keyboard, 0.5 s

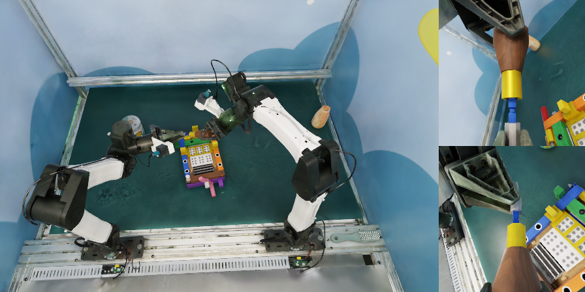R -42 703 489, -71 70 -6, 39 47 79, 33. L -133 732 508, 93 7 35, 14 82 -55, 11. Camera 946, 0 84 54, 100 0 0

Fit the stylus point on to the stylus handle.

R> a8 f3 w2 x11 L> x11
